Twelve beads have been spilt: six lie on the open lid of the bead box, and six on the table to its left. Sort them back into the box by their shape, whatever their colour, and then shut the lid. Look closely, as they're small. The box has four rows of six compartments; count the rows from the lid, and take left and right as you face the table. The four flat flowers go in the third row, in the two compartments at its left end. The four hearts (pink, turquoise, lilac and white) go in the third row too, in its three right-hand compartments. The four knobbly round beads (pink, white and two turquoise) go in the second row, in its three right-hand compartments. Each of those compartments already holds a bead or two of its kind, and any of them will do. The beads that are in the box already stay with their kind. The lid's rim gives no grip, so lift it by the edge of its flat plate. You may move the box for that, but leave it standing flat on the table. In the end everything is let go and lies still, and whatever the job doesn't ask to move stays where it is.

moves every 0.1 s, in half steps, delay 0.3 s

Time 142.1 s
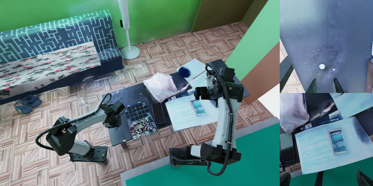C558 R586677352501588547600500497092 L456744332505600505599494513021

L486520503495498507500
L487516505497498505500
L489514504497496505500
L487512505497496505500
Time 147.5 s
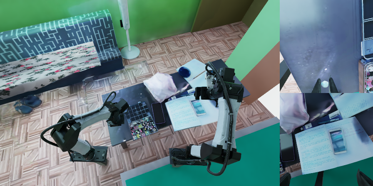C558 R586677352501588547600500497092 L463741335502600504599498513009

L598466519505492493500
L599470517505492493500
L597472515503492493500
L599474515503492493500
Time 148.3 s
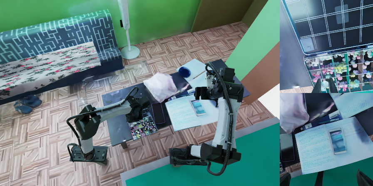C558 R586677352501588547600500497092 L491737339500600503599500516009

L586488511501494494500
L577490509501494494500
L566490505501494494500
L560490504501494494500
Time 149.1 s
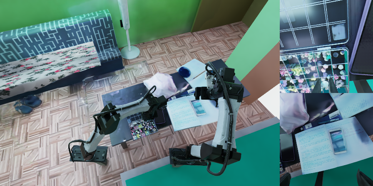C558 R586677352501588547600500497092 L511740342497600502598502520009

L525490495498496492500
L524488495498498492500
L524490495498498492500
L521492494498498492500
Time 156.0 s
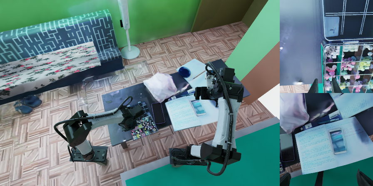C558 R586677352501588547600500497092 L480743327504600504594495533017

L498504502
hold
hold
hold
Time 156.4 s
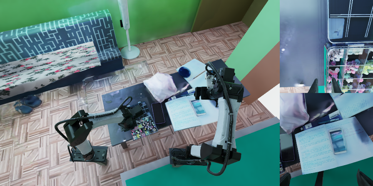C558 R586677352501588547600500497092 L479744327503600503594496534017

hold
L500506500498500502500
L500512500
L500512500
L500510500498500502500
L500514498
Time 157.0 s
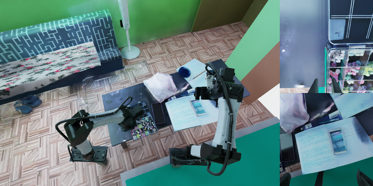C558 R586677352501588547600500497092 L479746328502600502594498534017

L500512500
L500512500496500503500
L500512498
L502510500
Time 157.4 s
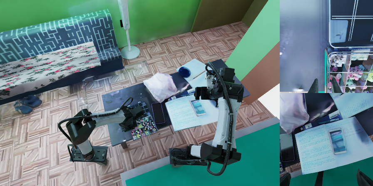C558 R586677352501588547600500497092 L479747328501600502594499534017

L504502499
hold
hold
hold
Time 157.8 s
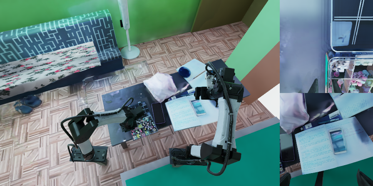C558 R586677352501588547600500497092 L479749328499600501594501534017

hold
L502500500500500500482
L502500500500500500482
hold
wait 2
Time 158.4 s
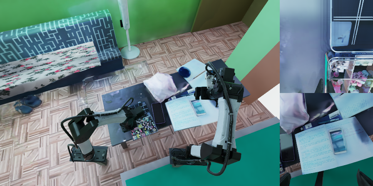C558 R586677352501588547600500497092 L479749328499600501594500534002

hold
L506482501503500495499
L511466504506500491499
L493464514506496489499
L473462520506492491499
L446466527504486491499
L430474528503486493499
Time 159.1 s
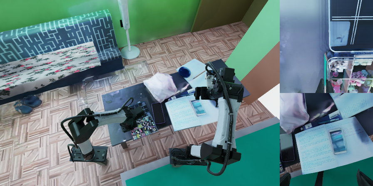C558 R586677352501588547600500497092 L479749328500600501594500535001

L443480522503490495499
L443482522503490495499
L437484523503488495499
L453484520505492493499
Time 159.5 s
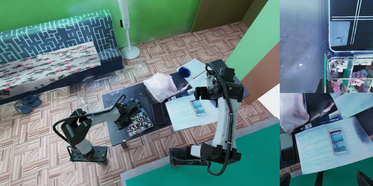C558 R586677352501588547600500497092 L468747333500600501589500546001

L460484516505492493499
L458486515503490495499
L455488517503484495499
L458488517503482495499
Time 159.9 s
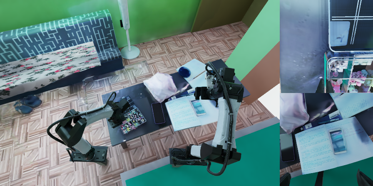C558 R586677352501588547600500497092 L460747335499600501585500553001

L466488513504482497499
L472488514504480497499
L478490511504476497499
L479492508504474497499
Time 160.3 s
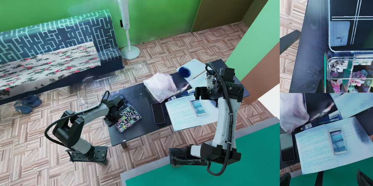C558 R586677352501588547600500497092 L451747338499600499577501563001

L487492505504482497499
L489492506504486497499
L489494506504488497499
L491498504504492497499
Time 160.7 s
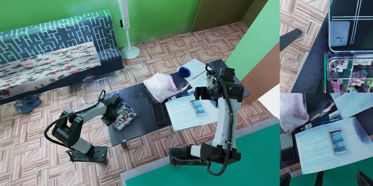C558 R586677352501588547600500497092 L448748339498600499570502571001

L494502501504496497499
L496506501
L496508499
L495504497
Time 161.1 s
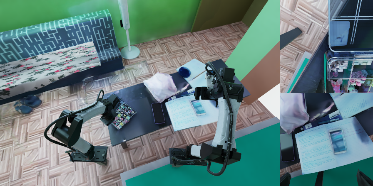C558 R586677352501588547600500497092 L447748340498600499567502574001

L495502495
L494502493
L494502493
L494502493
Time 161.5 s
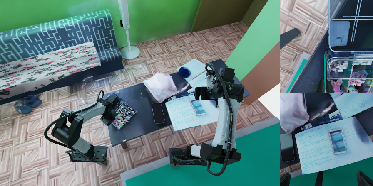C558 R586677352501588547600500497092 L447749341499600500567500575001

L495500495
L495500497
L495500497
L497500496
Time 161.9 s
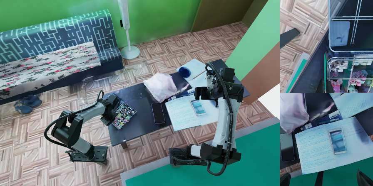C558 R586677352501588547600500497092 L447749341500600501567500575001

hold
hold
hold
L500500498500500500523
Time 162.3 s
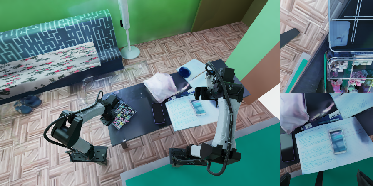C558 R586677352501588547600500497092 L446749341500600501566499575001

L500500500500500500523
L500498502500500500515
L504494507
L506494507
L506494507
L510488518505500497500
